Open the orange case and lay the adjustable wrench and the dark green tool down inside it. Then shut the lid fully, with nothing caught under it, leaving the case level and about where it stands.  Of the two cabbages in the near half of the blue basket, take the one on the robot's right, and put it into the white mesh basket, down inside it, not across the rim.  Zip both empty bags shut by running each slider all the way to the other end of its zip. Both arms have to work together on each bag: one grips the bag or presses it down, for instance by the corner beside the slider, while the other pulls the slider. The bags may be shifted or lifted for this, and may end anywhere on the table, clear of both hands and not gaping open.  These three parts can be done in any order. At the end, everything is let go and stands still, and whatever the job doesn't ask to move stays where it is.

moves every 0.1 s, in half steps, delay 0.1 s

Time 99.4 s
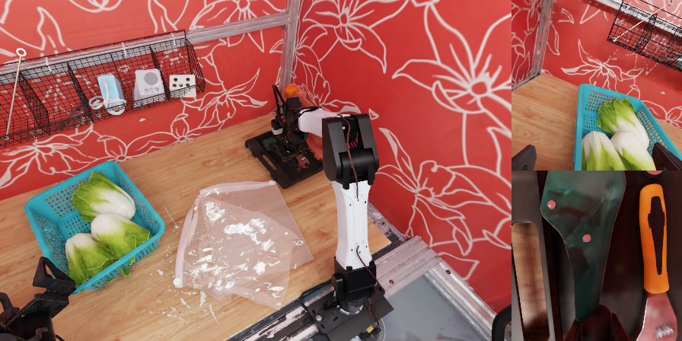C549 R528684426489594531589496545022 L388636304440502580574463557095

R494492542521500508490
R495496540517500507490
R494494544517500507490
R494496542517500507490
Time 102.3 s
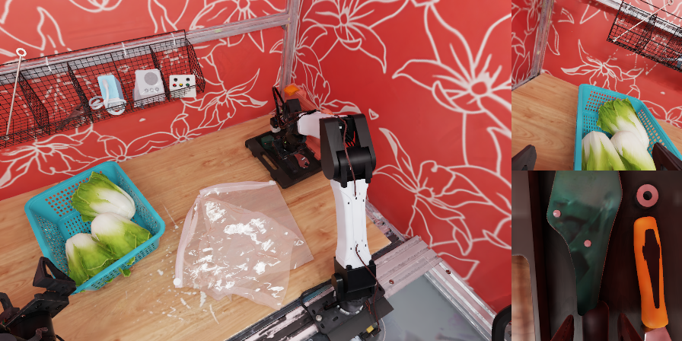C549 R526684432485592537589496545036 L388636304440502580574463557095

R487354481
R489336482514496501495
R497330485524494500495
R507334493535488498492
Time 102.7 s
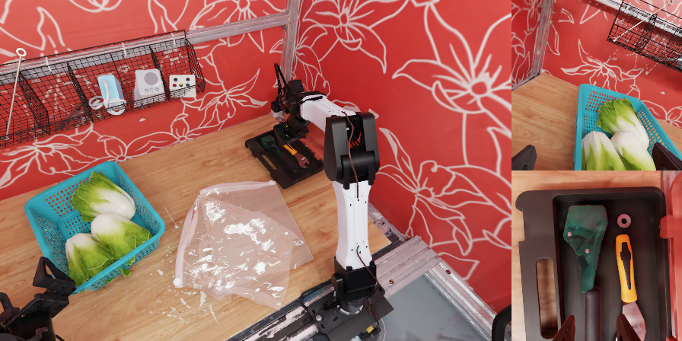C549 R526665432485590541589495545032 L388636304440502580574463557095

R515338505543484496492
R527352519546484494492
R537360529547484497492
R552378538537488497492
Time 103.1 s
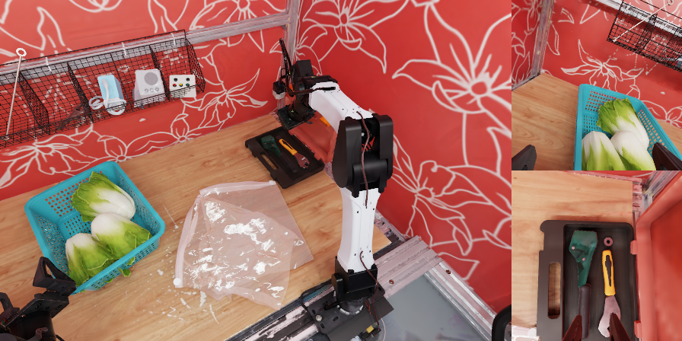C549 R528647434482583553586487549020 L388636304440502580574463557095

R560390540529492499492
R560404540520494500492
R557438535509494498494
R550484528498494498495
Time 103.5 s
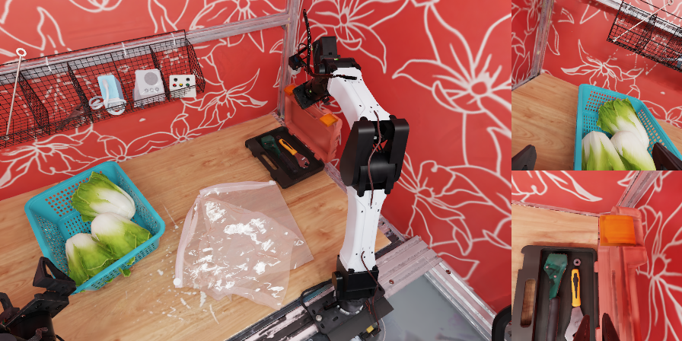C549 R540629442481573566586479547009 L388636304440502580574463557095

R543510518493494497495
R540516514492494499495
R538504515496494499500
R534508516500494498500
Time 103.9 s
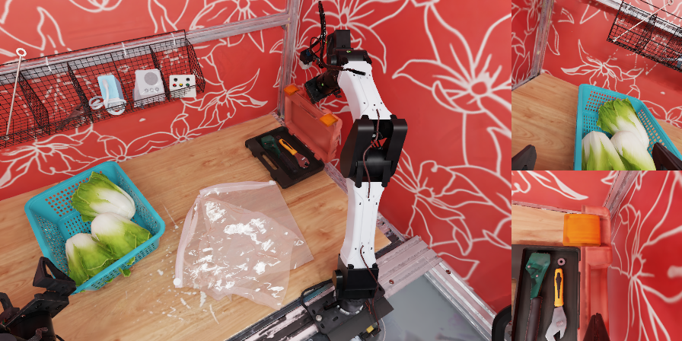C549 R548631447482575563585481548000 L388636304440502580574463557095

R526518511500494498500
R513534505
R501546504
R481546494
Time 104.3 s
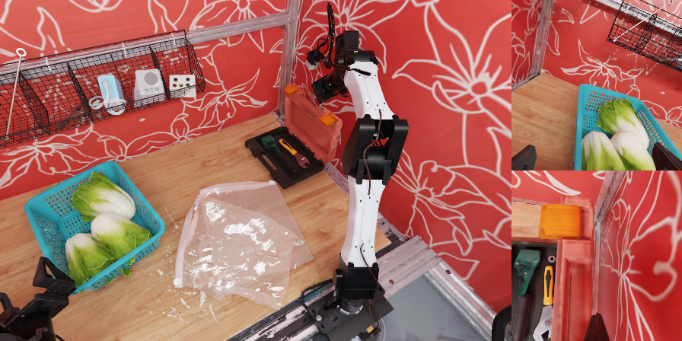C549 R552637448481577561585482550000 L388636304440502580574463557095

R466522487504498499500
R444488475511498498500
R428486458505500495500
R412494449501500496500
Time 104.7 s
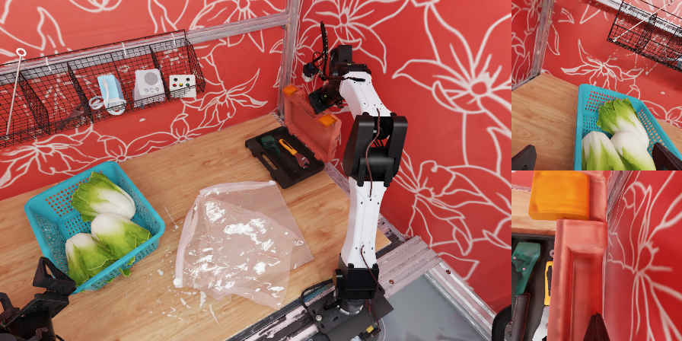C549 R548643446481577561584481550000 L388636304440502580574463557095

R406500446497502495500
R412506447496504497500
R420510448496506499500
R430514450496508501500
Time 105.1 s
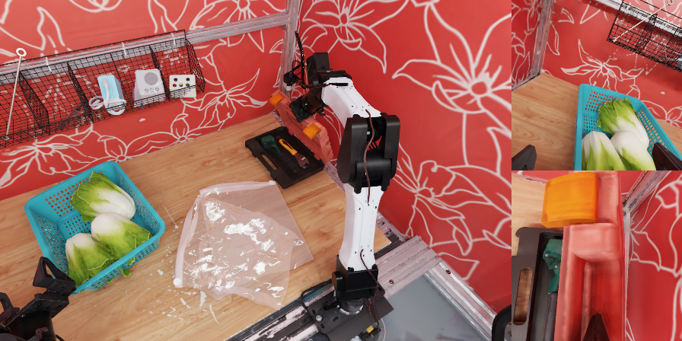C549 R532648438482581556583482553000 L388636304440502580574463557095

R435518453495508503500
R439524456495508505500
R441530456495508507500
R445534459495508507500
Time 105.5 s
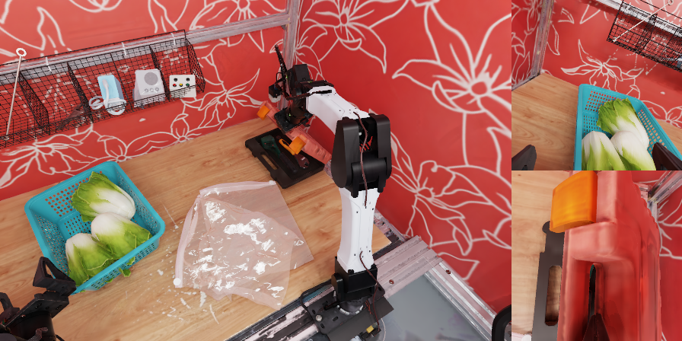C549 R522656432481585550584487553000 L388636304440502580574463557095

R448536464497506507500
R451542466497504507500
R453548471496504509500
R457550480498504510500
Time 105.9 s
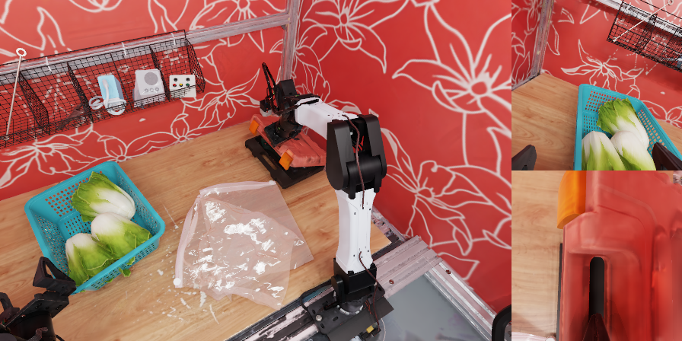C549 R516666426481588544585492552000 L388636304440502580574463557095

R462550487498504510500
R471542493499502508500
R476544496499502506500
R481540494499500504500
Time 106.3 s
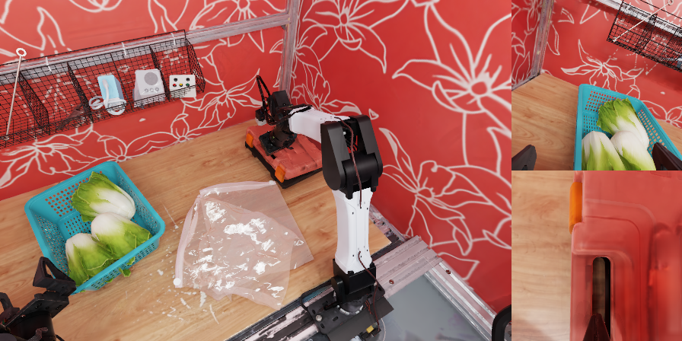C549 R512673424478588542586497551000 L388636304440502580574463557095

R481538494497500504500
R483526495
R485524493
R485520493
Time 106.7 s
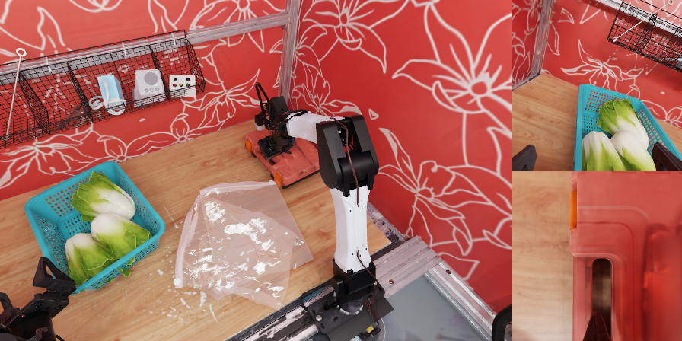C549 R512678424478589541586498550000 L388636304440502580574463557095

R485522493500500502500
R485526491
R485526491497498504500
R486526489
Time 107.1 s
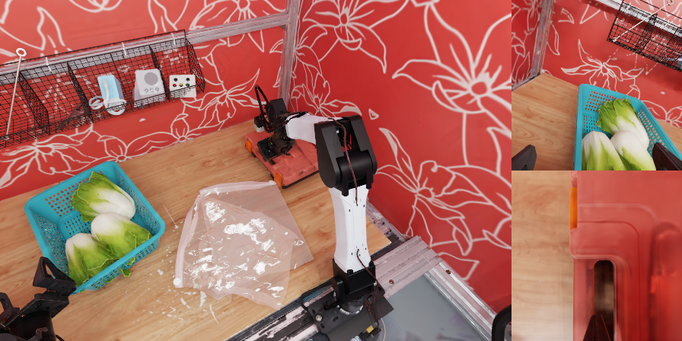C549 R511680424477589540586499550000 L388636304440502580574463557095

R487520492
R490514490
R491510492
R491508492
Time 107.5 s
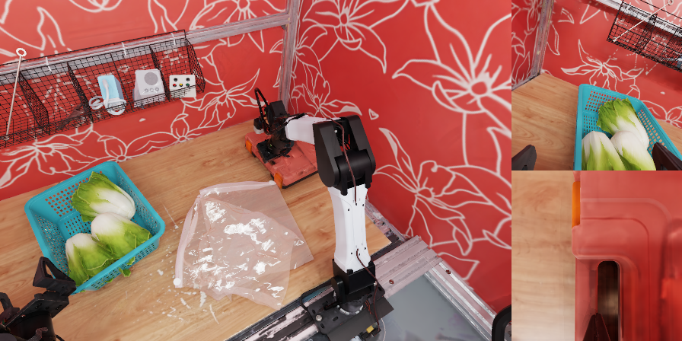C549 R510681424476589540586500551000 L388636304440502580574463557095

R492508490
R492510490
R493506493
R493500497
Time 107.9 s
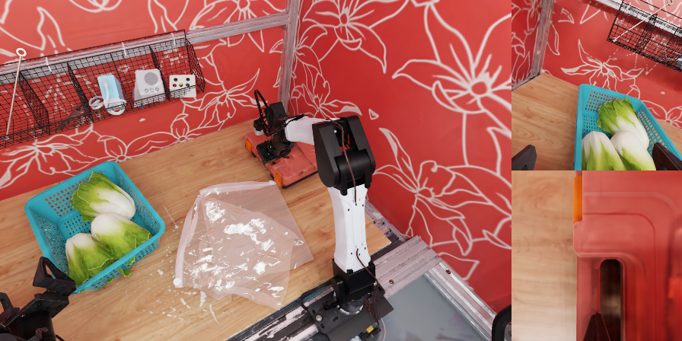C549 R510682424476588540586500551000 L388636304440502580574463557095

R497500495
R499500496
R501500494
R501500494
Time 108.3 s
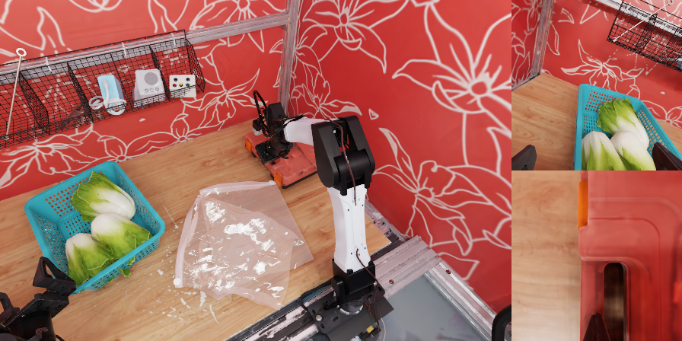C549 R509682424475588541586500551000 L388636304440502580574463557095

R501502494
R503500494
R503502494
R503500494
R503500494
R503500494
R503476496 L527504499
R502452498 L553508498
R502430498 L576512494
R501410506 L570520485498490500500
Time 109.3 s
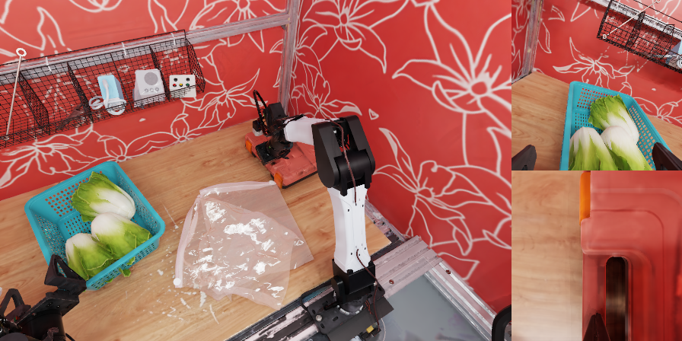C549 R510682421477591536586502551000 L398636306446501584578463551095

R497392516510502502500 L561524477498482500500
R496400522513502505500 L527518477498478500500
R495406505513502505500 L525516476500476498500
R498414487511502504500 L531512477503478496500
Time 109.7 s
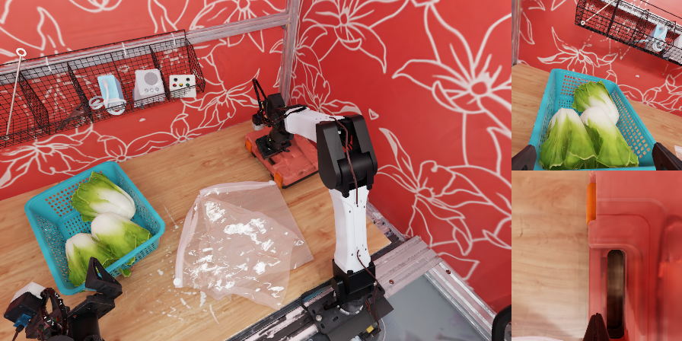C549 R510673420477591535586502551000 L409638305445502583578465552095

R499412473512502502500 L562516483503484496500
R499422482514502503500 L539510485505484497500
R502434466512502502500 L527500487507482495500
R503444454510504502500 L524490490507484493500
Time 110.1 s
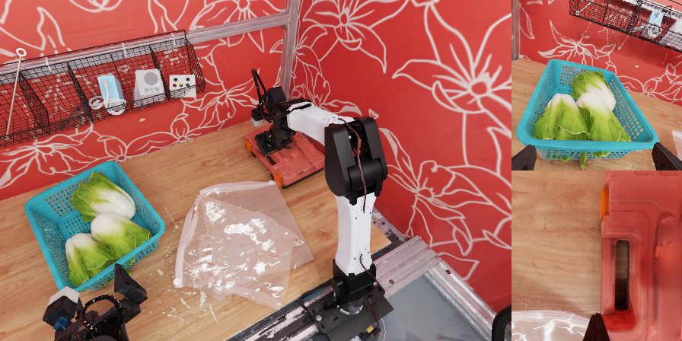C549 R509664414476590536585502552000 L420644304444504583579470554095

R504448438508504501500 L540490493506492491500
R502438435512504502500 L535496496497500495492
R501434439514504503500 L523508496484506499492
R503436440514504503500 L515512497477512504495
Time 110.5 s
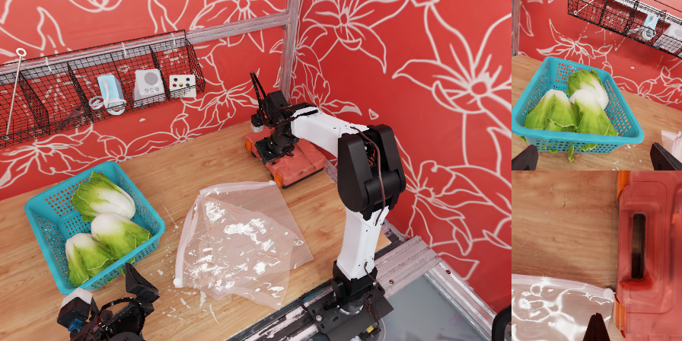C549 R509660400476591534585502553000 L427642304446505584578466553088

R503442440512506502500 L519518497470518507493
R504448436510506502500 L525526499466522510493
R506450436510506502500 L527532499463524511500
R509454432510506502500 L527530499464526509493
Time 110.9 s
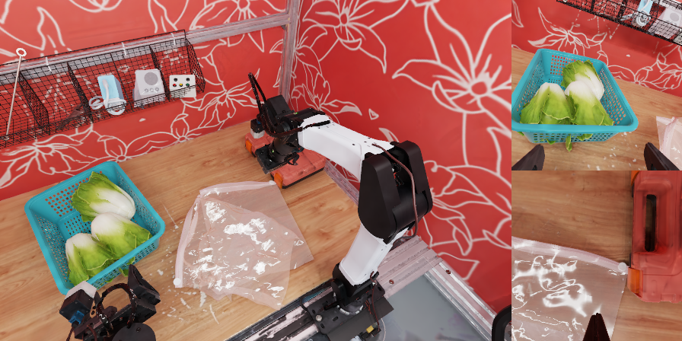C549 R508655386475590535584502554000 L430643305453514587583473549082

R511460433510508502500 L527528499466526510493
R511464431510508502500 L527524499466526508500
R513472431504512499500 L528522501466526508493
R517476432498516498500 L528520501466526506493
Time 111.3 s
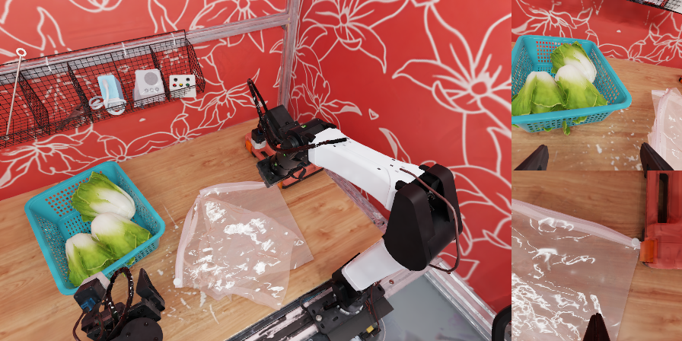C549 R509651372475590535584502554000 L435646305464526590589482541073

R519482432495520495500 L527518499466526506500
R523490429491522494500 L525520499466526508492
R526496426491522492500 L525522499466528510493
R528500426491522492500 L524522500466528510500
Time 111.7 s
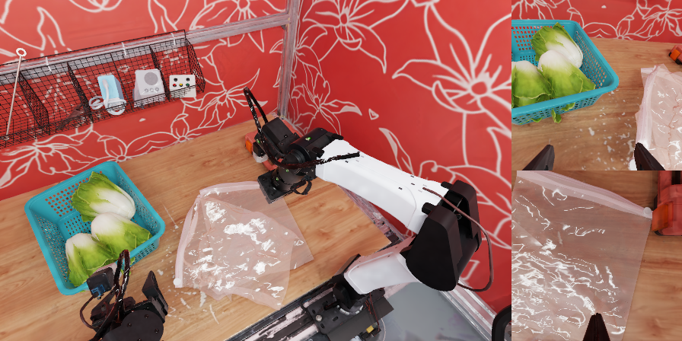C549 R511651358480593530587502549000 L440648306475538589594486532062

R528502426491522492500 L524524500465528512493
R528504428491524494500 L527522499466528510493
R527504430493524495500 L527520499466528510495
R527506430493524495500 L527520499466528510493
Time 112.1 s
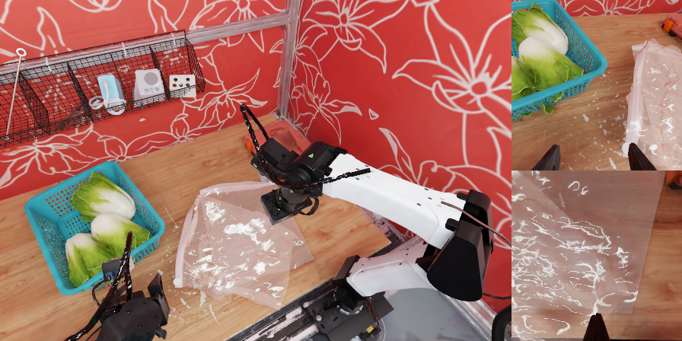C549 R514654343486596523590502544000 L444650306485551585597493521056

R525504433493524495500 L527520497468528508493
R523502443495524495500 L523520496470526509500
R517498463499522496500 L518516493476522508500
R515496472500520498500 L517512495477522506493
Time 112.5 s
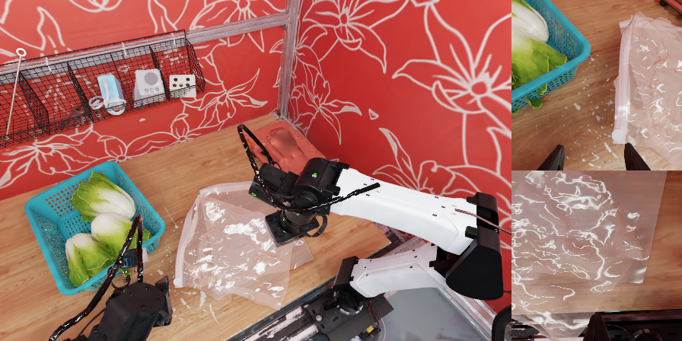C549 R518656330492598517592501538000 L448653307494562578600497509048

R512496480500518498500 L517512497477520506493
R509496483502516500500 L516510499477520506500
R507494487502512500500 L515510497479518506500
R504494491504510501500 L511508494483516505500
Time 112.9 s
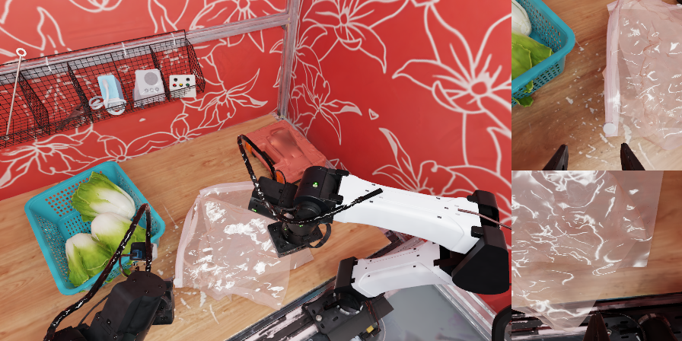C549 R519657325494599515594500534000 L451654307499569573600499502043

R502492498504508503500 L513508496481516505493
R499492504506508503500 L513510496480516507493
R498490510506506503500 L514510499479518506500
R496488511506504503500 L515510497479518506500
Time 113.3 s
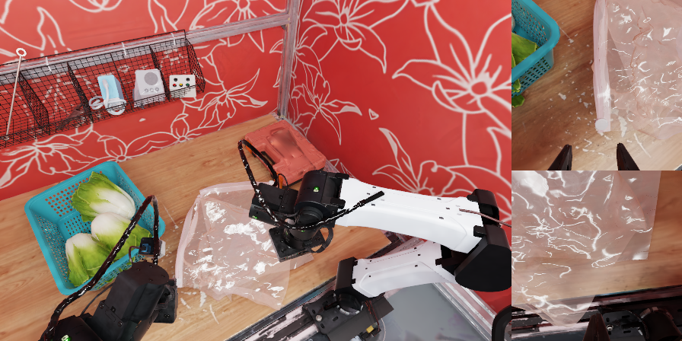C549 R520658324495599514595500532000 L454656307504574567600500495037

R496488511506504503500 L509506496483514505500
R496488511506502503500 L503504494489510504500
R496488511506502503500 L499502494493506503500
R494488511506502503500 L497502495495502503500
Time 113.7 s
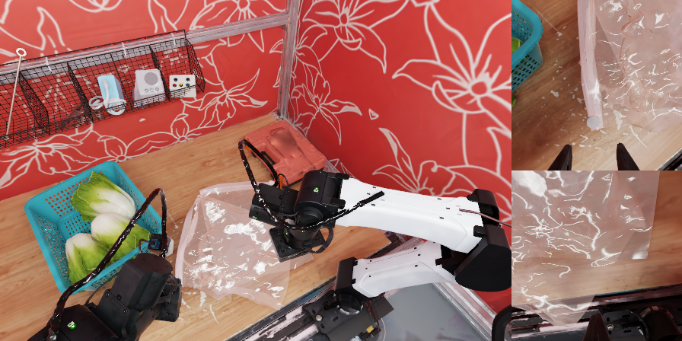C549 R520658324496599515595500532000 L455657306507578562599500489037

R494490509506500503500 L496500497
R495492507 L494500497
R497496504 L496500499
R498498502
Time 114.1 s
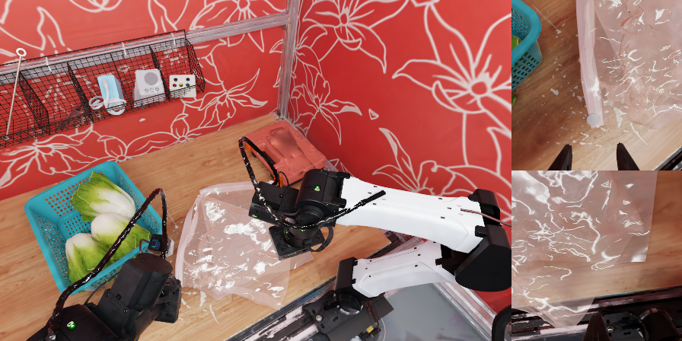C549 R520657325495598517595500531000 L455657306506579561599501489037

hold
hold
hold
hold
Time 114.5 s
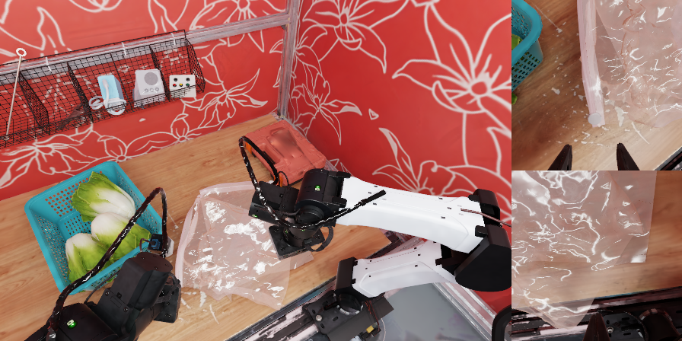C549 R519656325495598517595500531000 L455657306506579561599502489037

L501516506
L500536512
L501550516
L501558514
L504548513
L505536517
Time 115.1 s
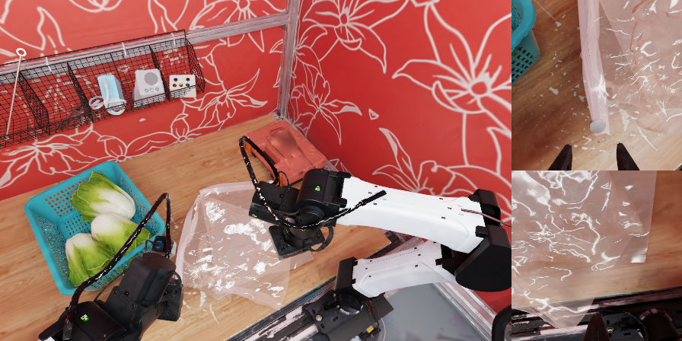C549 R519656325495598517595500531000 L454664308504580559599502489037

L505528517
L503526515
L503520507
L503522507
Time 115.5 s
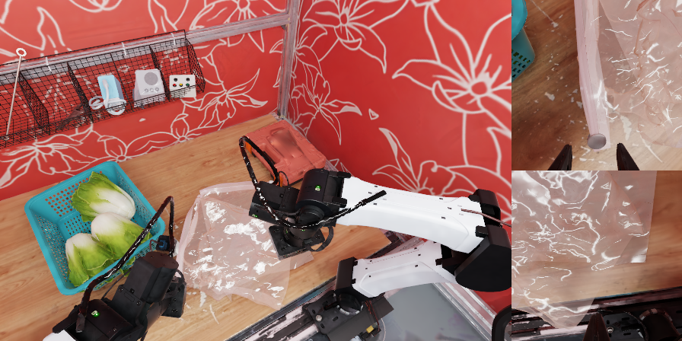C549 R519656325495598517595500531000 L455667310505579560599502489037

L501524506
L501528506
L499528504
L502520502
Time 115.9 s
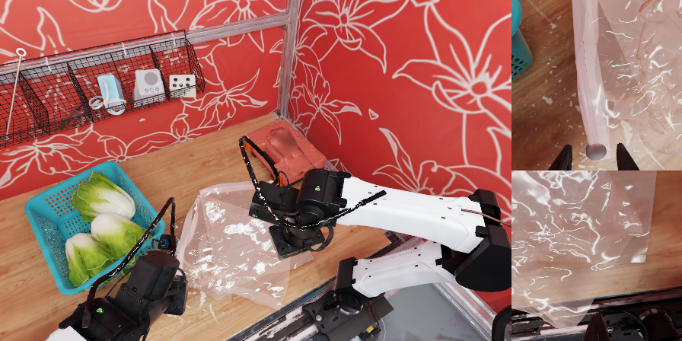C549 R519656325495598517595500531000 L455668312505579561599502489037

L500516500
L498514498
L499514496
L499516496
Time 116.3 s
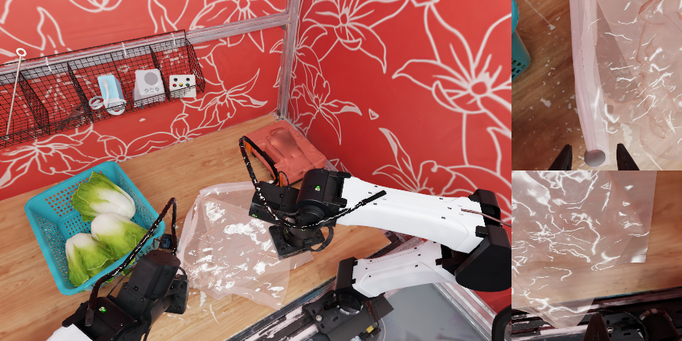C549 R519656325495598517595500531000 L455669312506579561599501489037

L499516496
L499512496
L498506498
hold
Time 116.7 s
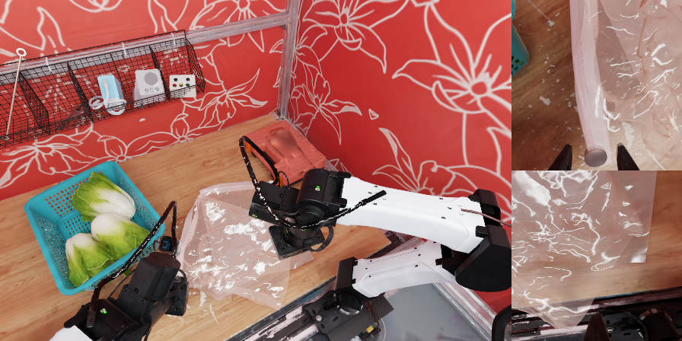C549 R519656325495598517595500531000 L455670312506579561599501489037

hold
hold
L500500500
L502498502
L502498502500500500472
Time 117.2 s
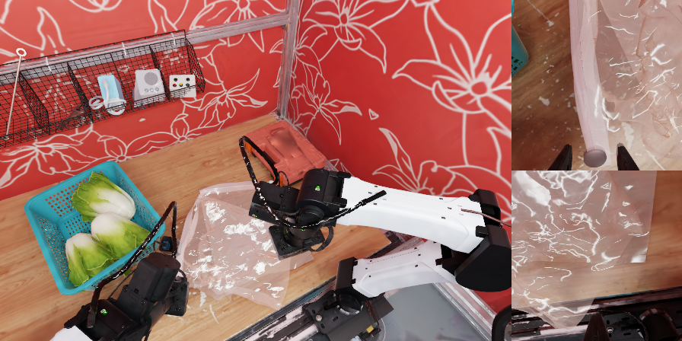C549 R519656325495598517595500531000 L455670312506579561599501489037

L502498502500500500472
L502498502500500500485
L502498502500500500495
L502498502500500500495
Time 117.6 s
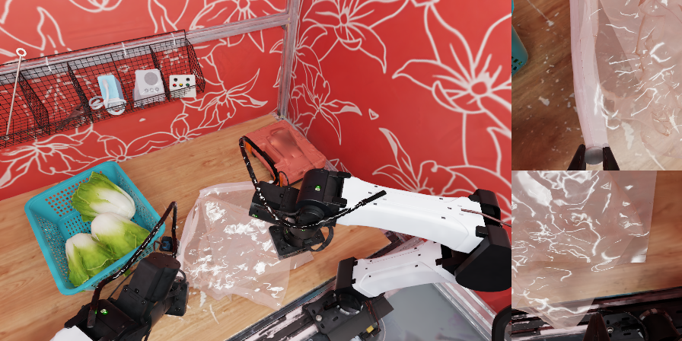C549 R519656325494598517595500531000 L455670312506579561599501489015

L502498502500500500495
R491520496
R483538493
R477558492
R475568491498502500500
R479554494
R482544497
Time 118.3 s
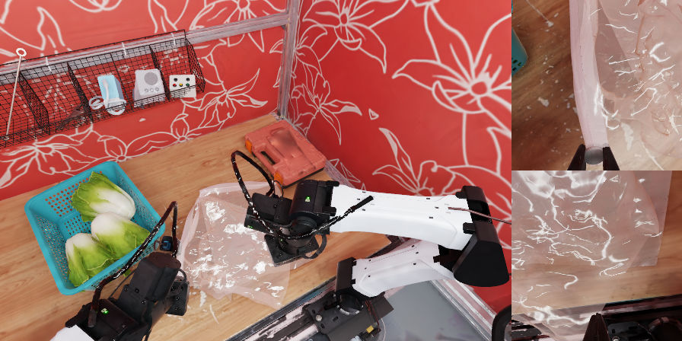C549 R517664324495598516595500532000 L455670312506579561599501489015

R486538497
R492532499
R496534497
R498532498
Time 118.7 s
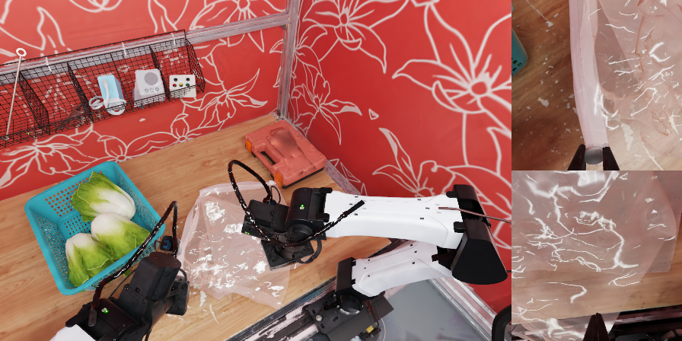C549 R515668324492598517595502531000 L455670312506579561599501489015

R501534496
R503534496
R501532496
R503534496
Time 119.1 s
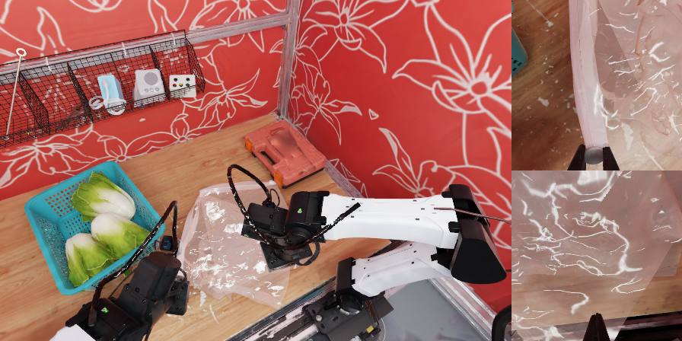C549 R515670324492598518595502531000 L455670312506579561599501489015

R503536494
R501536494
R501536492497500495500
R501534492495500495500
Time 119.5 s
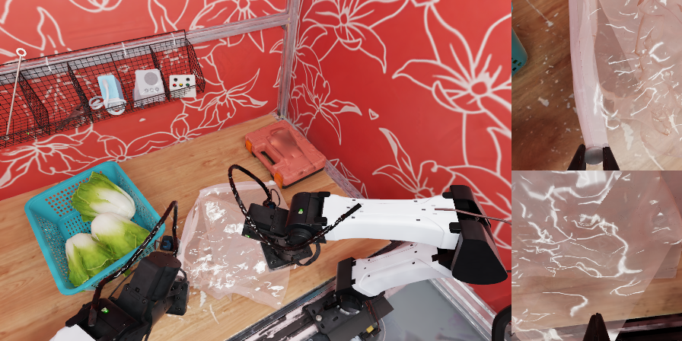C549 R515670324492598519595502531000 L455670312506579561599501489015

R501534492495500495500
R501534492495500495500
R501534492495500495500
R501534492495500495500
R501534492495500495500
R501534492495500495500
R501534492495500495500
R501534492495500495500
R501534492495500495500
R501534492495500495500
R501534492495500495500 L502496523
R501534492495500495500 L506496544
R501532492495500495500 L511494569
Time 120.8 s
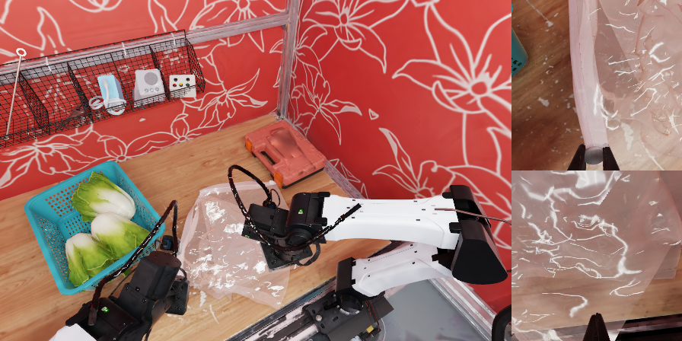C549 R515670325492598519595502531000 L456670314506580560599501489015

R502532490495500495500 L513492582
R502532490495500495500 L514492586
R502532490493500495500 L514492586
R502534488493500495500 L516492588
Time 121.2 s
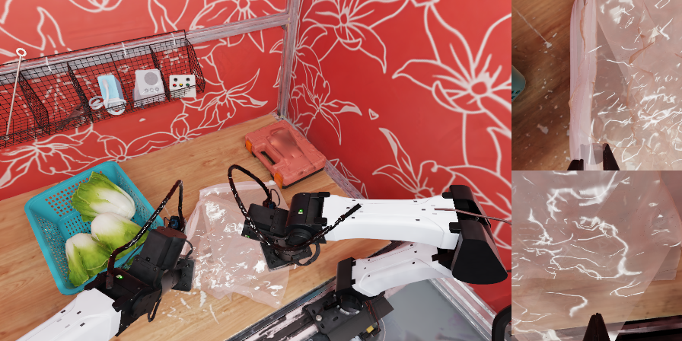C549 R515670325492598520595502531000 L458669327505581559599502488015

R504534489493500495500 L516492588
R504532489493500495500 L516492588
R504532489493500495500 L514492588
R504534489493500495500 L514492590
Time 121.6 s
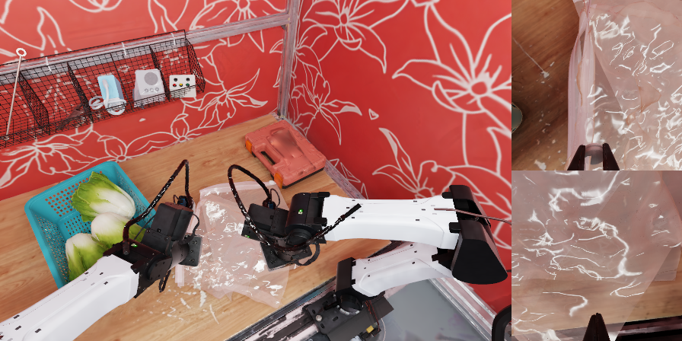C549 R514670325492598520595502531000 L460669339506581559599502487015

R504534489493500495500 L514492590505498497490
R504534489493500495500 L512494590505496497490
R507534487491500492500 L512494590505496497490
R507534487491500492500 L508494585505494497490
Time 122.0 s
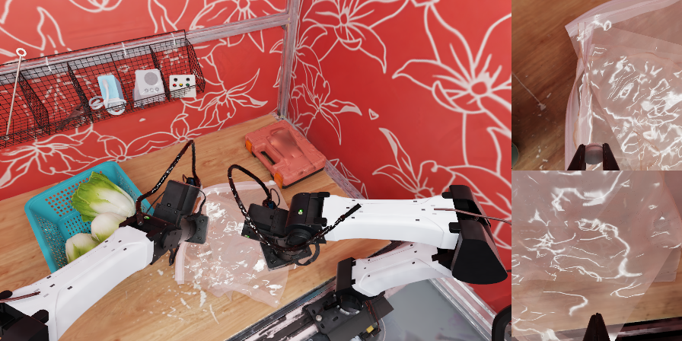C549 R514670325491597521595502531000 L462668352507581559599502486015

R507534487491500492500 L506494578505494497490
R507534487491500494500 L503496562505494497490
R507534487491500494500 L500496553505494497490
R507534485491500494500 L497498546505492497490
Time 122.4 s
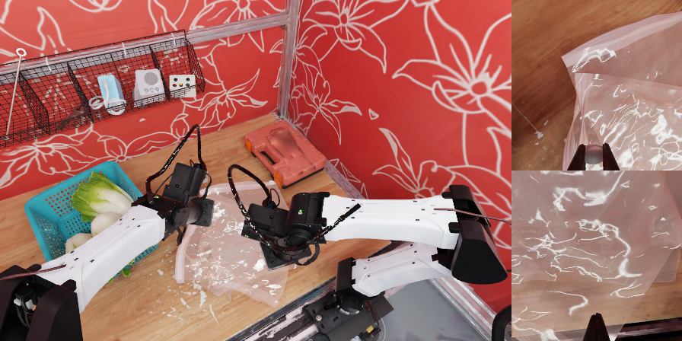C549 R514670325491597521595502531000 L464667360507581559599502485015

R507534485491500492500 L495498546505492497490
R507534487491500492500 L495500536505492497490
R507534487491500492500 L494500533505492497490
R507534485491500492500 L494500531505494497490
